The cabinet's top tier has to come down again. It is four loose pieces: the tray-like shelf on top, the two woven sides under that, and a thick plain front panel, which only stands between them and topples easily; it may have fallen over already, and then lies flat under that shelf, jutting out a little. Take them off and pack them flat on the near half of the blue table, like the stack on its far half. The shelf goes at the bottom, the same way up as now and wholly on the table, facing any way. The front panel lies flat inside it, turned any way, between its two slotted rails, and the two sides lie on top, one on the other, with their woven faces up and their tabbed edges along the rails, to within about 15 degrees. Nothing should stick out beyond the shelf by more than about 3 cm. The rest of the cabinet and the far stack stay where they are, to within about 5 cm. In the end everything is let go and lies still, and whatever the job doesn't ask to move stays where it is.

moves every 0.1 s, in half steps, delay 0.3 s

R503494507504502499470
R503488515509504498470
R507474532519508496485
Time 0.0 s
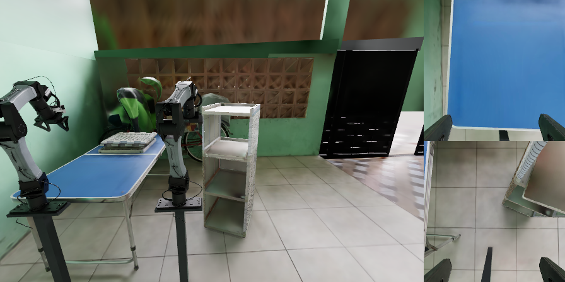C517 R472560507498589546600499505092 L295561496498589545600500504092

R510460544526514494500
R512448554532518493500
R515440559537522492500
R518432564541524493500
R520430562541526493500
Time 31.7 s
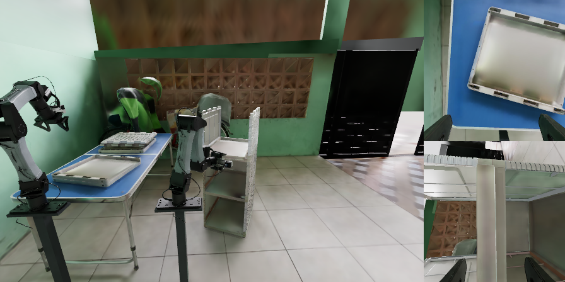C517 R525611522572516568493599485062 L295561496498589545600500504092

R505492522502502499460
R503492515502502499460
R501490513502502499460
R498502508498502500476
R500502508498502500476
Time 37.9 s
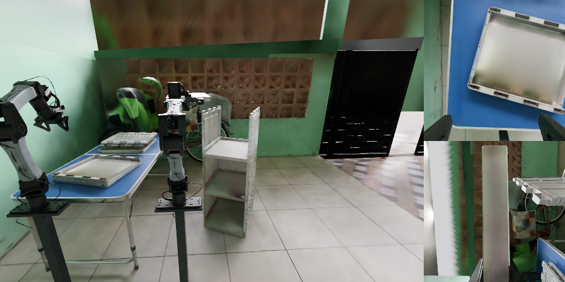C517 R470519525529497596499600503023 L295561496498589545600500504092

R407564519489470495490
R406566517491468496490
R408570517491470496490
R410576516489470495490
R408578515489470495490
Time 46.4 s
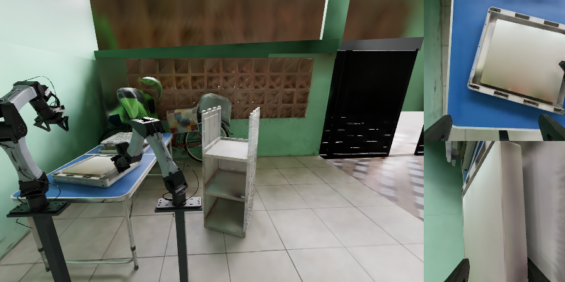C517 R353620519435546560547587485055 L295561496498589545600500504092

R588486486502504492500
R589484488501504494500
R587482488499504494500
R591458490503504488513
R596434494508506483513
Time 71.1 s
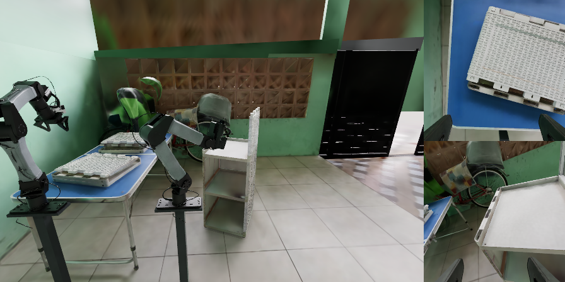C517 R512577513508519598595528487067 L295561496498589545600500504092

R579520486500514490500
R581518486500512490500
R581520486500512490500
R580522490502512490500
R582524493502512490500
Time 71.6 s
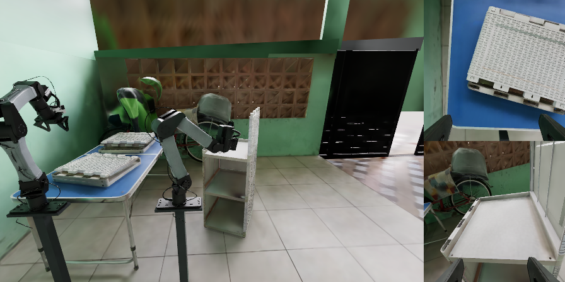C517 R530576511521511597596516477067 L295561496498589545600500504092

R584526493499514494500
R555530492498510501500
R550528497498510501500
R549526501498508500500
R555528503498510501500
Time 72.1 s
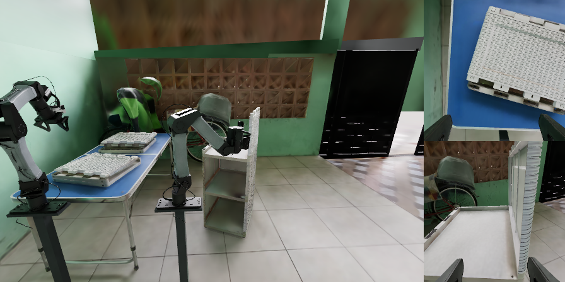C517 R546575511529504596596506471067 L295561496498589545600500504092

R551532500497510503500
R544532496497510503500
R538532495497510505500
R530534493496510507500
R528532494496510507500
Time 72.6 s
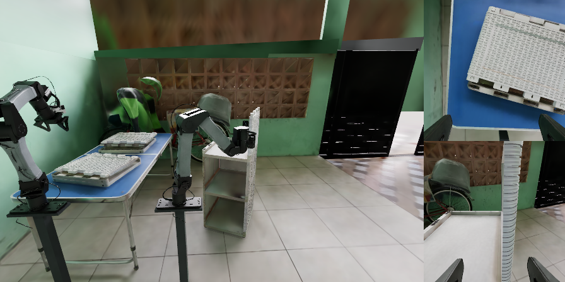C517 R554574514530499595595501470067 L295561496498589545600500504092

R528532496496510507500
R528534496494508507500
R527536498494508507500
R523536497496508509500
R519538496496508509500
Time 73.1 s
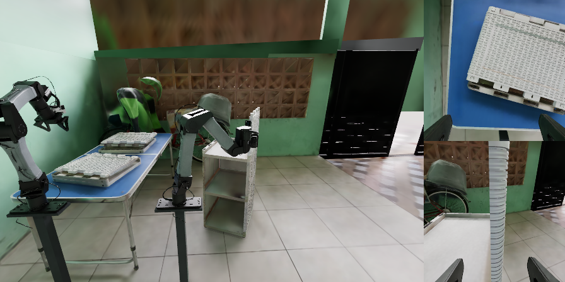C517 R557573515532498595595500468067 L295561496498589545600500504092

R514538493496506509500
R512536491495506511500
R512536493495506511500
R510536492495506511500
R510536492495506511500
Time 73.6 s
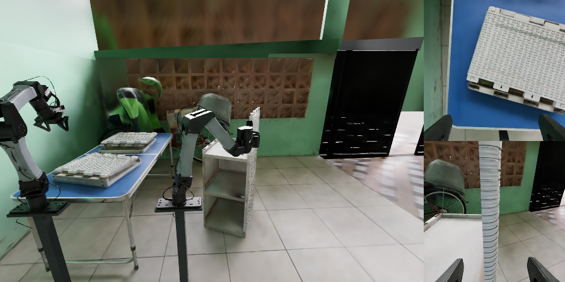C517 R559573515533498594594499467067 L295561496498589545600500504092

R510536492495506511500
R510536492495506511500
R510538492495506511500
R508534494495504511500
R505530495496504509500
R503524495496502507500
R503524495496502507500
R501524494496502507500
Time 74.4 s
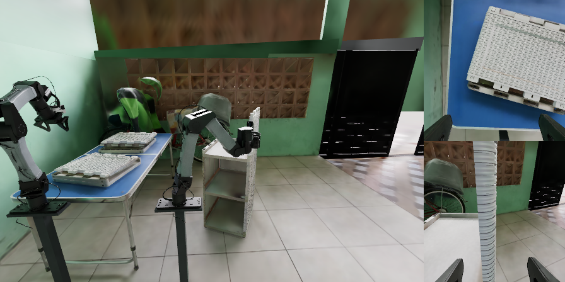C517 R560575515534499594594500466067 L295561496498589545600500504092

R501524494496502507500
R501524494496502507500
R501524494496502507500
R501524494496502507500
R501520494497502505500
R501518496
R499516496
R499514498
R497514497
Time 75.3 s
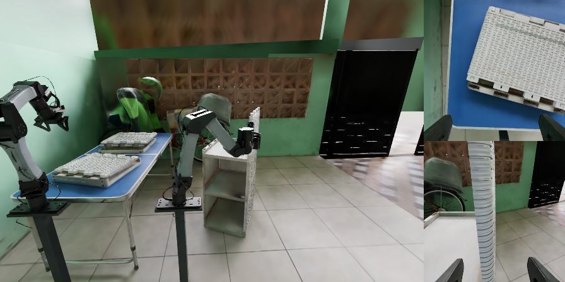C517 R561576515535500594594501465067 L295561496498589545600500504092

R497514497
R497514497
R497514512
R498516526
R502514544
R503508558
R509492566
R518482564
R515482549
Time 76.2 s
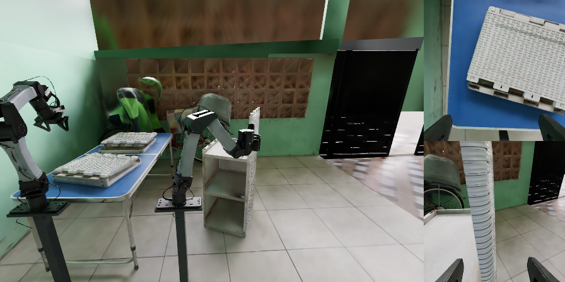C517 R561581520535503594594504465067 L295561496498589545600500504092

R512484536
R506484520501500496460
R503482515501500496460
R499482512501498496460
R499480512501498494472
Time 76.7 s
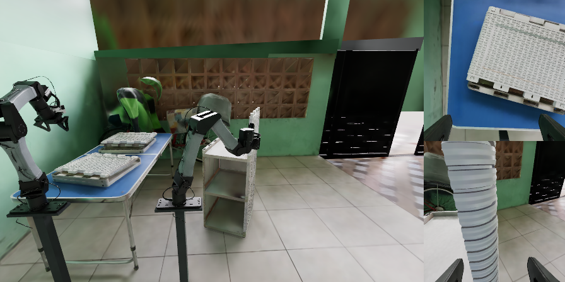C517 R564581527536503593593504464048 L295561496498589545600500504092

R499480512503498495484
R499480512503498495484
R499480512503498495484
R499468512504498493490
R501456513504498491490
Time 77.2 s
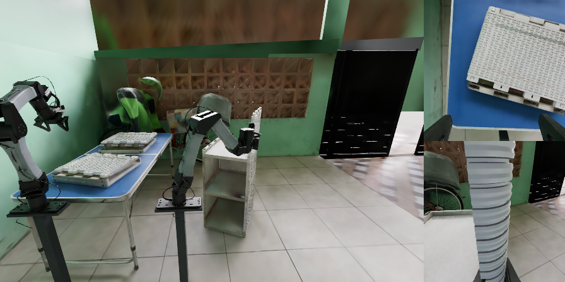C517 R564581527536504593593504464017 L295561496498589545600500504092

R501432513507498487490
R500412510508500483490
R498374508508500483490
R495338505510500482490
R491348502511500480490
R487350501514500475490
R487352501514500475490
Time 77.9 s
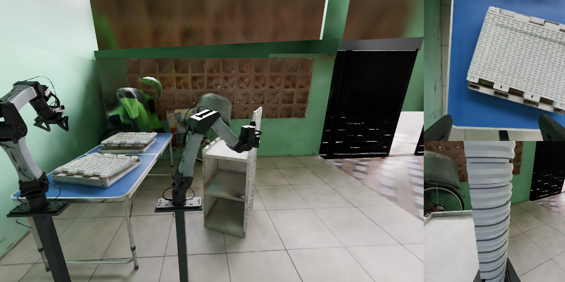C517 R565577528536509593593508464017 L295561496498589545600500504092

R485366501514498475490
R485374501517498473490
R482386500515498473490
R482392500514498475490
R482392500514498475490
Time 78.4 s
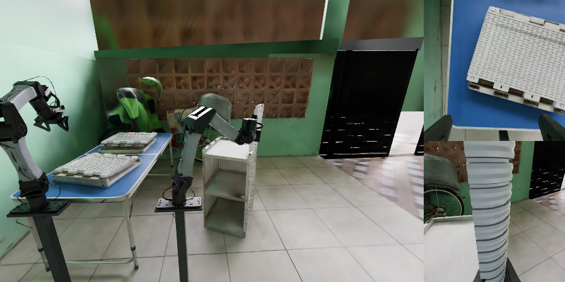C517 R566570528536509593593507463017 L295561496498589545600500504092

R481392502514496477490
R479392501514496475490
R479392501514496475490
R479394501514496475490
R479392501514496475490
R479392501514496475490
R479392501514496475490
R479394501514496477490
R479394501514496477490
R481402502513496478490
R481420502511496480490
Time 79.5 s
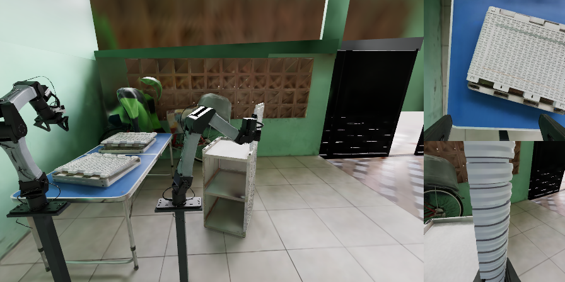C517 R566569528537508593593507463017 L295561496498589545600500504092

R483432502510496484490
R483434502510496484490
R483434502510496484490
R483434502510496486490
R483436502510496486490
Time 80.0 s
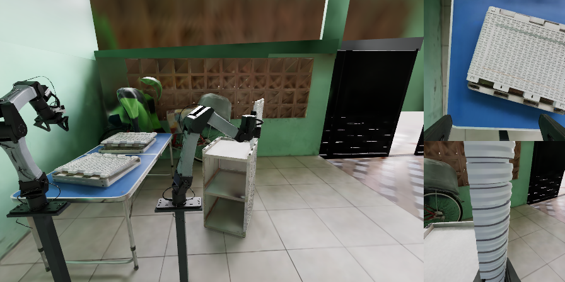C517 R566564528537505593593504463017 L295561496498589545600500504092

R483436502510496486490
R483436502510496486490
R483436502510496486490
R483436502510496486490
R483440502509496488490
R487452503507496489490
R491476502503498495490
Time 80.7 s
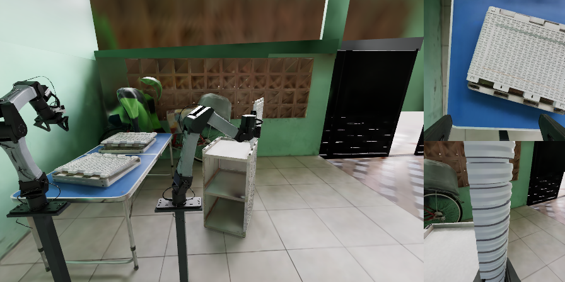C517 R566562528537503593593503463017 L295561496498589545600500504092

R498496501
R500506502
R500506502
R487506503498496500490
R474506504497492495490
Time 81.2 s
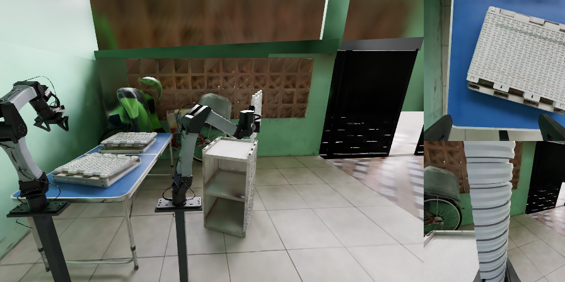C517 R564556528536498593593499464017 L295561496498589545600500504092

R445506506496486489490
R419510506496480483490
R408520505492476482490
R404532506490474481490
R406540505490476481490
R406544505490476481490
R406542505490476481490
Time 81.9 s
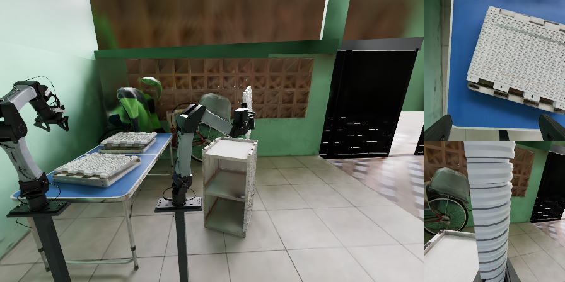C517 R551551529525494597596486474017 L295561496498589545600500504092

R407540503492476480490
R407540503492476480490
R407542503492476480490
R407546503492476480490
R409546501492476480490
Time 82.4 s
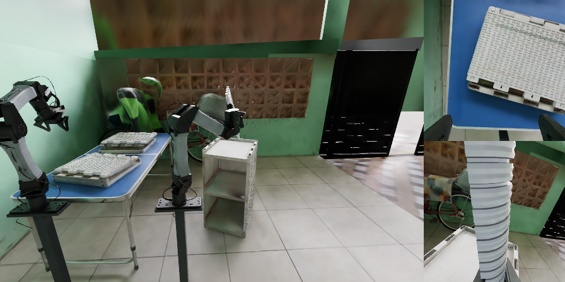C517 R532551530508492599595470490017 L295561496498589545600500504092

R409548501494476482490
R410548499494476482490
R411550502494478482490
R414550500494478482490
R414550500494478482490
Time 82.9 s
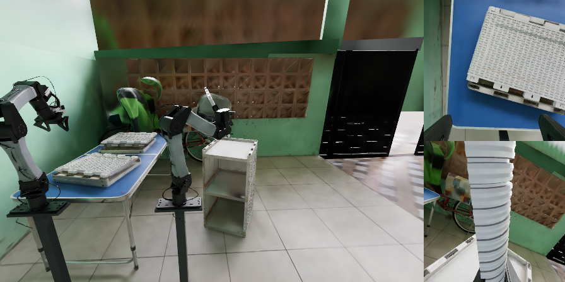C517 R512551531489491599588453505017 L295561496498589545600500504092

R416552501494478482490
R416556501493478484490
R416558501493478484490
R416560501493478484490
R418560501495478485490
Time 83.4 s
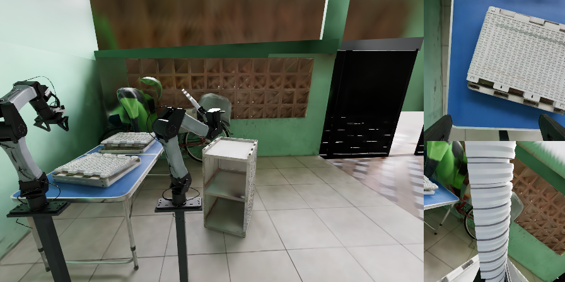C517 R492550530471490595577438517017 L295561496498589545600500504092

R418560499495478485490
R418560499493478484490
R418558499495478485490
R418556499496478483490
R420558500496478483490
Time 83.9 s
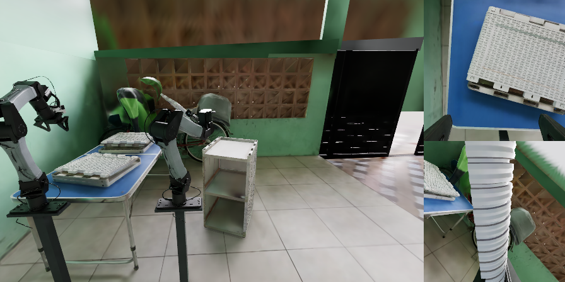C517 R471552530452492587561425527017 L295561496498589545600500504092

R420560498496480483490
R418558497498480481490
R420560500498480481490
R422560500498482481490
R425560503498484481490
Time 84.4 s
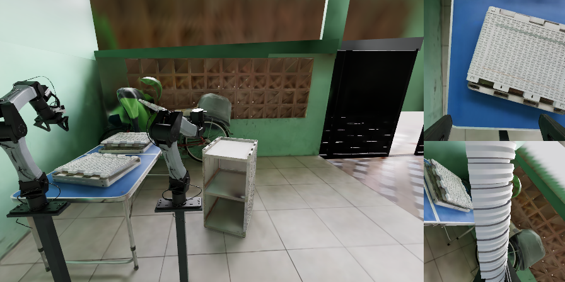C517 R452553528435494576544416531017 L295561496498589545600500504092

R425560505498484481490
R426558507498484481490
R424556509498484481490
R425552513501484480490
R425546513503484480490
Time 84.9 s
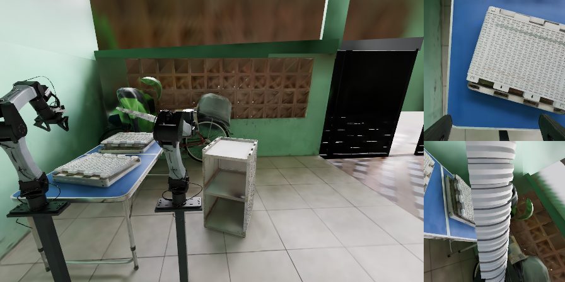C517 R435556525423498564529409531017 L295561496498589545600500504092

R423542513505484479490
R421546512505484479490
R421548512505482479490
R420550510505484479490
R420552510505484479490
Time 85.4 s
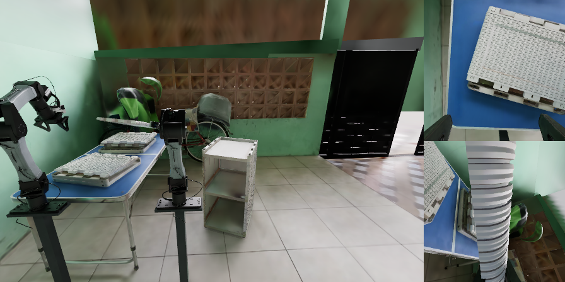C517 R417560523414503551513405528017 L295561496498589545600500504092

R418554507505484481490
R420556508505484481490
R420558508505484479490
R419562506505484479490
R419564506507484481490
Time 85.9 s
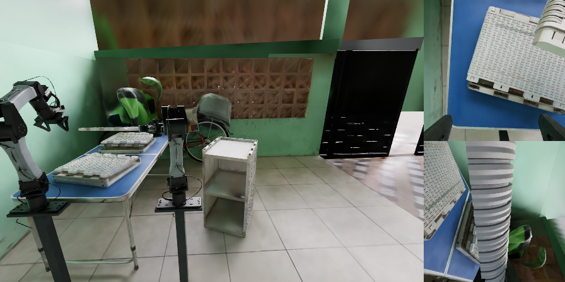C517 R399563521408509538499402520017 L295561496498589545600500504092

R419568506507484481490
R421576504504486482490
R423582504502488482490
R429582504502490484490
R449568508501494488490
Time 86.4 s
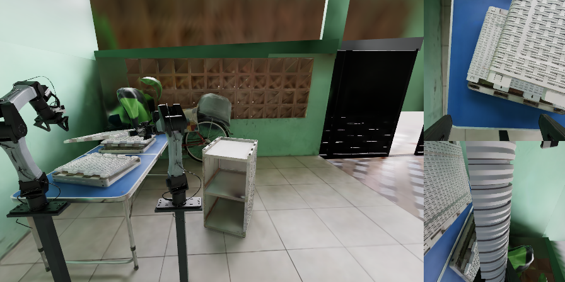C517 R382569520405515527487401510017 L295561496498589545600500504092

R463564510498498491490
R471562510496500493490
R471566510494500492490
R474568506492498492490
R478564507491498494490
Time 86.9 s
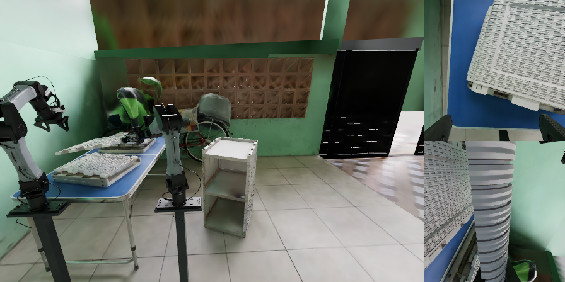C517 R372576519404518523482402504017 L295561496498589545600500504092

R482558506493500494490
R483556504493500494490
R485558503491500494490
R485562503490500491490
R487564503488500491490
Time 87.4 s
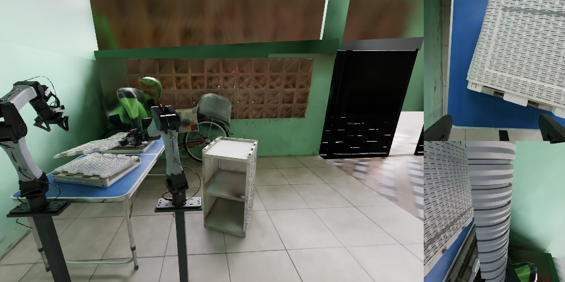C517 R368580520404518523482402503017 L295561496498589545600500504092

R489558504490500491490
R493552504489498493490
R495546505491500494490
R495544503491498494490
R495544503491498494490
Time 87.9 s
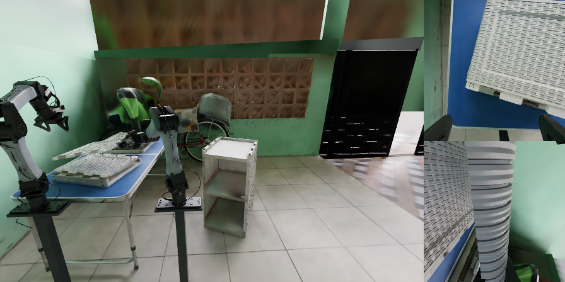C517 R367582519405519523481402503017 L295561496498589545600500504092

R495544503491498494490
R495544503491498494490
R495544503491500494490
R495544503491498494490
R498538501491498496490
R498528501493500496490
R498526500493500496490
R498526500493498496490
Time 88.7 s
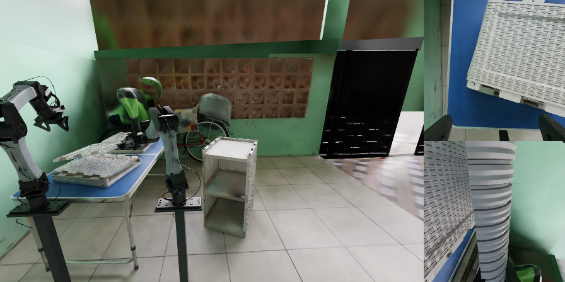C517 R366585520405521523480402504017 L295561496498589545600500504092

R498526500493500496490
R498526500493500496490
R498526500495500497490
R498526500493498496490
R498526500493498496490
R498526500495498497490
R498526500495498497490
R498526500493498496490
R498526500493498496490
R498526500493498496490
R498526500493498496490
R498526500493498496490
R498524500495498497490
R500516498
R500508498
R501504496
R500504498
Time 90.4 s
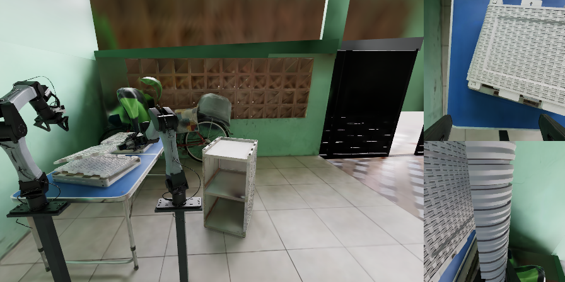C517 R366587520405522522478403506017 L295561496498589545600500504092

R501516494498500501490
R502528492500500502490
R503542488499502504490
R505564481494502501490
R507582479488502497490
R508584481486504497490
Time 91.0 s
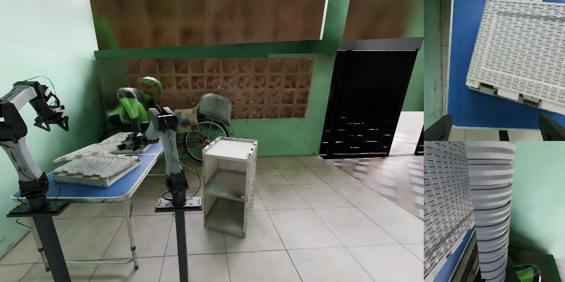C517 R365585521404517523483401500017 L295561496498589545600500504092

R511570488488504497490
R512558491488504499490
R511550490489504495540
R511550490488504491540
R508558492484504480529
